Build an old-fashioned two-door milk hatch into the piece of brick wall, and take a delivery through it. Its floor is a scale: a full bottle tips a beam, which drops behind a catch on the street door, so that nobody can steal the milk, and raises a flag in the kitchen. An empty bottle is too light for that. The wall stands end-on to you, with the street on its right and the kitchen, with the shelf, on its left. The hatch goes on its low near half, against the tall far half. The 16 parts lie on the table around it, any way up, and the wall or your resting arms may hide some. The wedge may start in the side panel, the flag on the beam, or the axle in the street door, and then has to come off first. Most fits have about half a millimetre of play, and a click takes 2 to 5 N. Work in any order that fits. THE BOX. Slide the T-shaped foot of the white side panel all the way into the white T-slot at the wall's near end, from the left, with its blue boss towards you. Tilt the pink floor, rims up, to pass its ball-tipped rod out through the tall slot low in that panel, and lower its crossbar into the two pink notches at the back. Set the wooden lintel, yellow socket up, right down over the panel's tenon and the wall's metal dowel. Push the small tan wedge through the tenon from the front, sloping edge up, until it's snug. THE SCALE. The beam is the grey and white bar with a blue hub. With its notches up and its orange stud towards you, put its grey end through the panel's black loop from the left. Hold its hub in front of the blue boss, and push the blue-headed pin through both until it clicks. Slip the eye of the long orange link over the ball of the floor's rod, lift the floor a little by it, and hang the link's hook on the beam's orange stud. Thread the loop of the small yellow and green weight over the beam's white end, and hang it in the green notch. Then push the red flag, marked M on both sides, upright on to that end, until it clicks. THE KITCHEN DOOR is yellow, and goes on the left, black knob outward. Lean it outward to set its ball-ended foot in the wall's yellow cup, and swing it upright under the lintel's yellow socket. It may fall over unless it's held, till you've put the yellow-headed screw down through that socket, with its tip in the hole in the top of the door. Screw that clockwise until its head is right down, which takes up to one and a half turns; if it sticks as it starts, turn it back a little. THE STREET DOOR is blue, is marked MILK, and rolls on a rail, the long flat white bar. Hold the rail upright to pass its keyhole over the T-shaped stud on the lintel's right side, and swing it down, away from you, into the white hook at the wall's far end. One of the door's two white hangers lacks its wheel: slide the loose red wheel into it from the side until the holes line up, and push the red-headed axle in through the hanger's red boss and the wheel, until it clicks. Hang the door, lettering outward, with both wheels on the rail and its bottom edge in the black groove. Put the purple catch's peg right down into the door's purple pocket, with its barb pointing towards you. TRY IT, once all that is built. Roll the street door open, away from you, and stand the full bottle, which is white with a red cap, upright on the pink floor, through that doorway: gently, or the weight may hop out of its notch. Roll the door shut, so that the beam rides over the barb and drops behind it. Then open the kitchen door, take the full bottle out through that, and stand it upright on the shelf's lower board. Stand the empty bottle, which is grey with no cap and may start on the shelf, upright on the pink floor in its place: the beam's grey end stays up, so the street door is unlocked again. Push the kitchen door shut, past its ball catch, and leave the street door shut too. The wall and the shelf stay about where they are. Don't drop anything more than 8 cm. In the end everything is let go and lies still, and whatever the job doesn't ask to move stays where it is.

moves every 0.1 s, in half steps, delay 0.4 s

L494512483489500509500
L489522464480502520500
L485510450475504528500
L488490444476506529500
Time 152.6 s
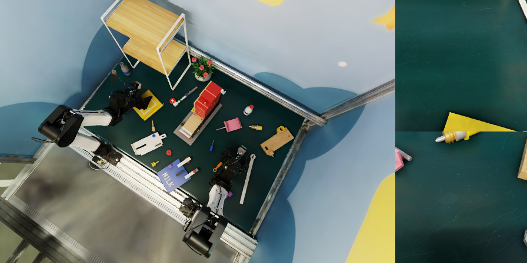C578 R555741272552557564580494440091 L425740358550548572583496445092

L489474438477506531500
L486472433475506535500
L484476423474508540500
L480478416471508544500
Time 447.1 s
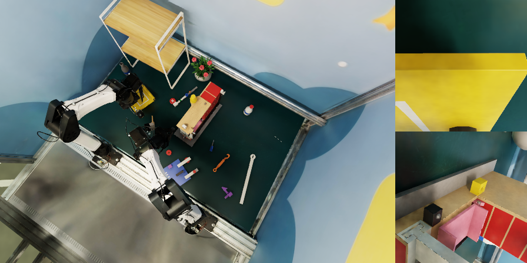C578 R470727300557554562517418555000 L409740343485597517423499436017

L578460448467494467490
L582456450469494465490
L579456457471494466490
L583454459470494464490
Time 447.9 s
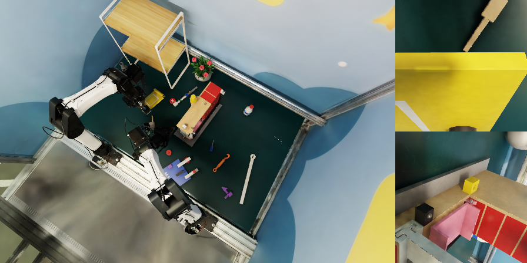C578 R470725301558552563515417554000 L429728334516598487428503431017

L588464468464496451490
L592464470464496447490
L590464474465496444490
L589462476464494443490
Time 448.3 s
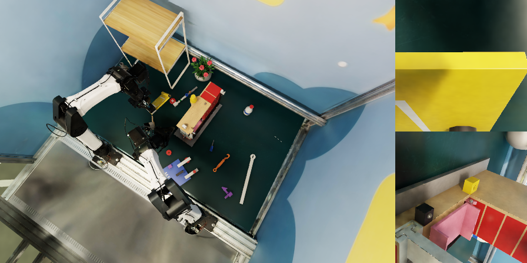C578 R470725301558552563515417554000 L438725329528593477430504429017

L587466476462494444490
L584470472459496443490
L583470474459496443490
L578468477463496445490
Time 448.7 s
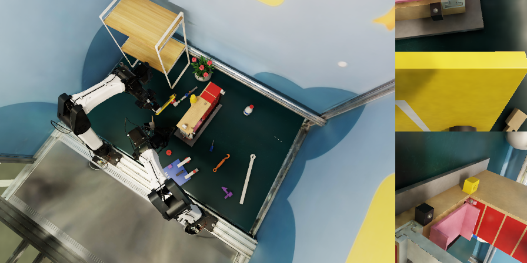C578 R470725301558552563515417554000 L449723325545581462433503426017

L561464485473498453490
L554464487478500457490
L547466489480500461490
L541472486479502463490
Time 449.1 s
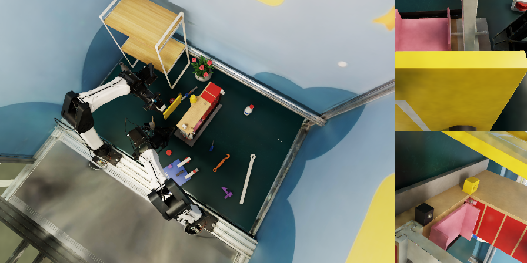C578 R470725301558552563515417554000 L459722321561562451437501422017

L531476490485502469490
L525476491490502473490
L521478492492502477490
L519482488492504477490
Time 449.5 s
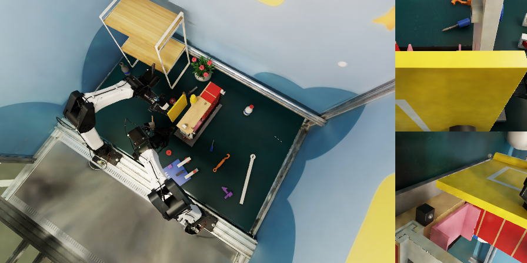C578 R470726301557552563515417554000 L467721318571545446440499420017

L516482488493504478490
L515484486493504478490
L510484489494504480490
L507480493497506481490
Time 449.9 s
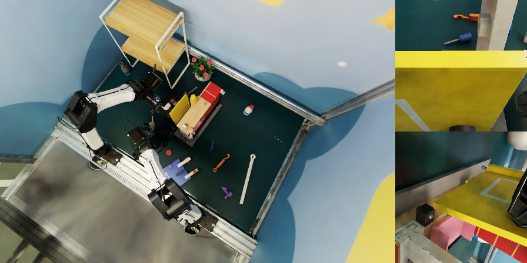C578 R470726301557552563515417554000 L470722317574538444441497419017

L506476498500506481490
L506476498503506482490
L504478500504506483490
L504476500504504483490
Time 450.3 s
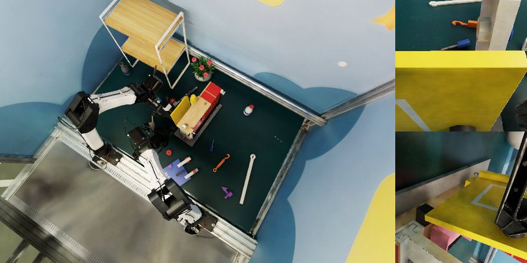C578 R470726301557552563515417554000 L471723315575534443442494419017

L504480500503504486490
L503484501504504488490
L500490500503502493490
L499494498
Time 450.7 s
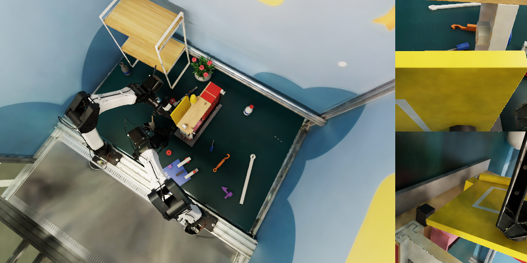C578 R470726301557552563515417554000 L472722315575531442441494420017

hold
hold
hold
hold
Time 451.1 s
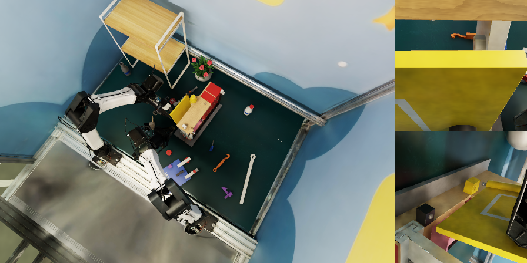C578 R470726301557552563515417554000 L473720315576528441439497421017

hold
hold
hold
hold
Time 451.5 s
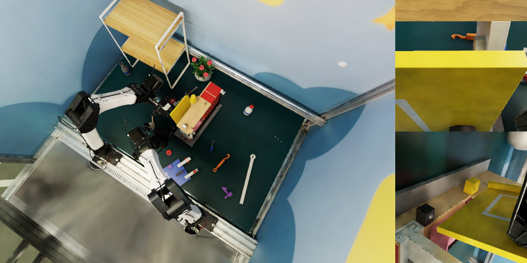C578 R470726301557552563515417554000 L473720315576527441439498421017

L502498496
L506500491503498501490
L510500489504496502490
L513502487505496504490
L515502490505496504490
L514504496505496504490
L511504502503494505490
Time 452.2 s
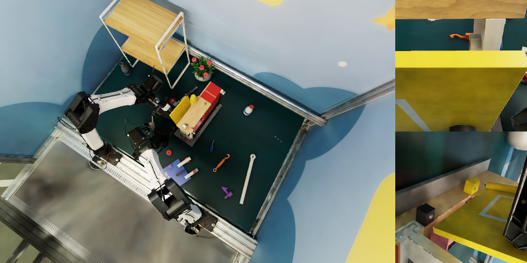C578 R470726301557552563515417554000 L472721313576527441439498421017

L508504505502494503490
L506502506502496503490
L505500504
L506500506
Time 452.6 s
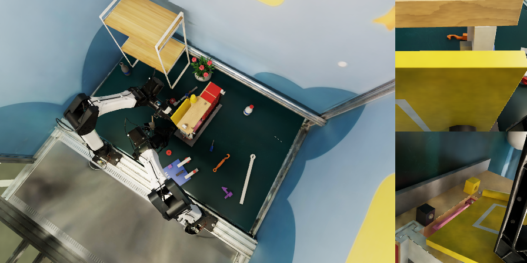C578 R470726301557552563515417554000 L474721311576529441439499421017

L506498506
L505498504
L504496502
L504494502
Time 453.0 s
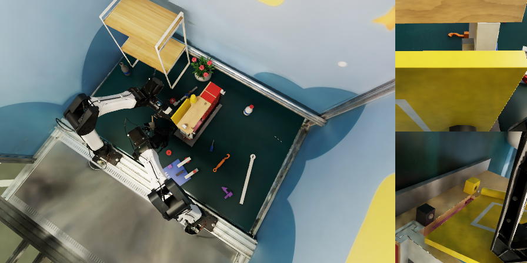C578 R470726301557552563515417554000 L474722311576530442439499420017

L504494502
L504494502
L501496502
hold
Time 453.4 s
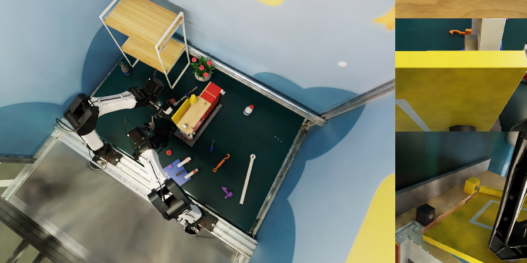C578 R470726301557552563515417554000 L474722311576531443440498420017

hold
hold
L499504503
L499508506500498500490
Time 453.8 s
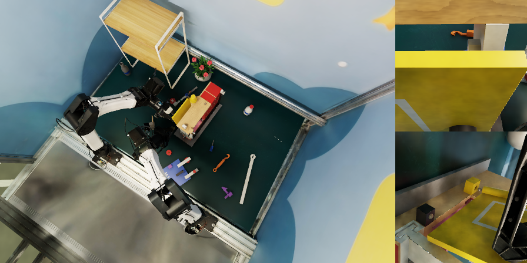C578 R470726301557552563515417554000 L475721312576531443440499420017

L498508501
L499508498
L497510499
L493512500
L491514501
L491514501
L491514501
L492514503
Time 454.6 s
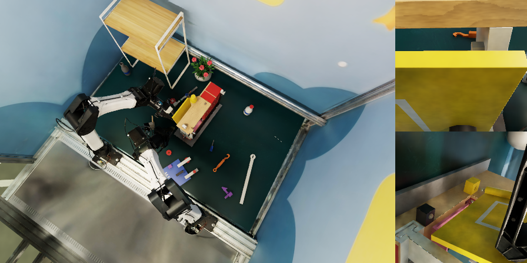C578 R470726301557552563516417554000 L475721312577530443441500420017

L496514500
L498514497
L498514494
L498514497
L497516495
L495516492
L491518494
L491516496
L493512500
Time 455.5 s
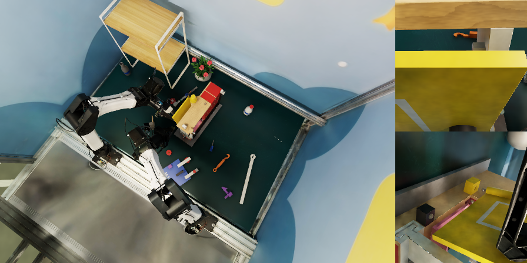C578 R470726301557552563516417554000 L475721312577530444441501420017

L491512501
L492512503
L494512502
L496516498
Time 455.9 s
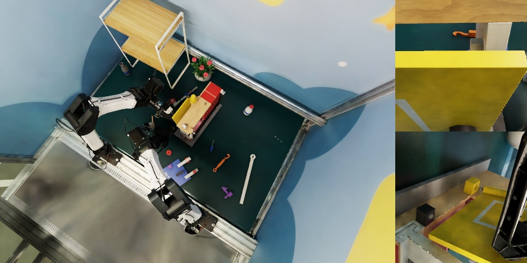C578 R470726301557552563516417554000 L475722312577530444441500419017

L498520494
L498518494
L496518498
L496520498
L496520498
L496518498
L495518496
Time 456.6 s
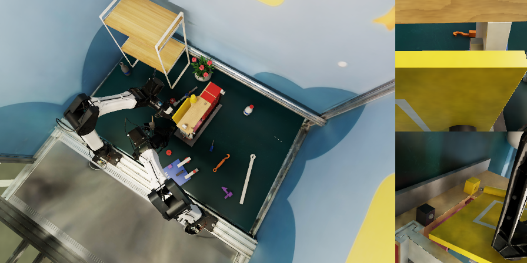C578 R470726301557552563516417554000 L475722312577530444441501419017

L496518498
L499514498
L500510500
L500508500
L500508500
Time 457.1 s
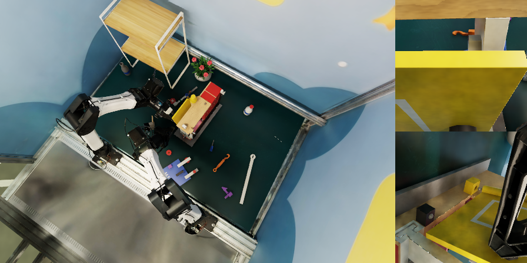C578 R470726301557552563516417554000 L474722312577530444441501419017

L500508500
L500508500
L500506500
L499504498
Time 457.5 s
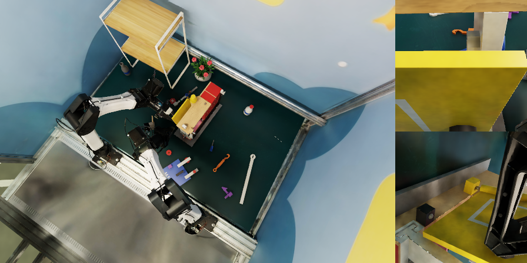C578 R470726301557552563516417554000 L474723311577530444441501419017

L499504498
L499504498
L499504498
L499504498
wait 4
L496502500498502504490
L492502503496500505490
L492498503
L494494502
L496496500
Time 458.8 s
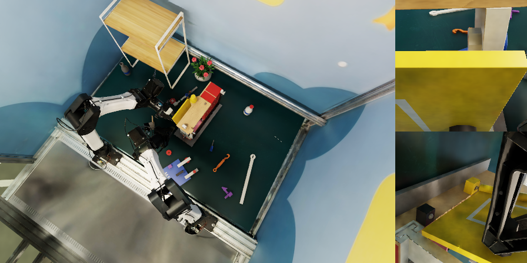C578 R470726301557552563516417554000 L475724312577530444441501419017

L496498500
L497500502
L497502502
hold
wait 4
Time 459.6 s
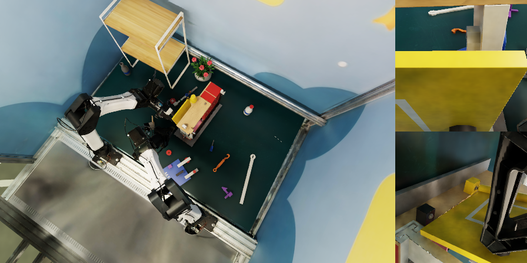C578 R470726301557552563516417554000 L475724311577530444440501420017

hold
hold
hold
hold
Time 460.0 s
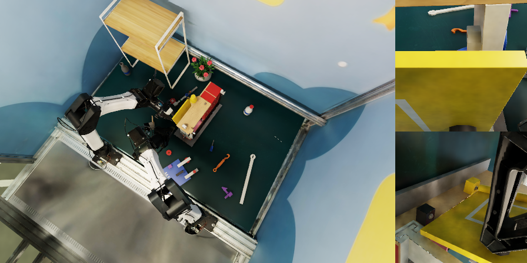C578 R470726301557552563516417554000 L475724312576531443440501420017

hold
L498500501
L500500500
L501502497499500506490
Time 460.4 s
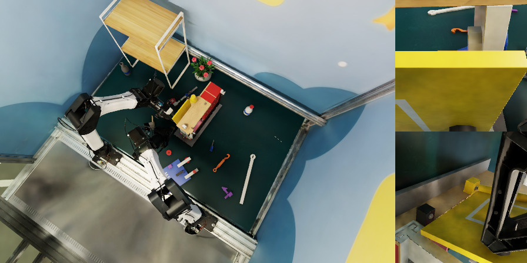C578 R470726301557552563516417554000 L475724312576531443440501420017

L504504495500502507490
L504504495500502507490
L503506493
L500508493
L500508493
L503508493
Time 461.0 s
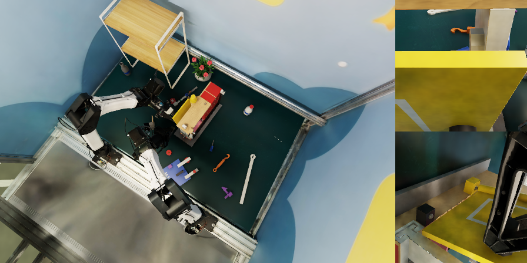C578 R470726301557552563516417554000 L475723312576531443440499420017

L503508493
L501506494
L501506497
L501506497
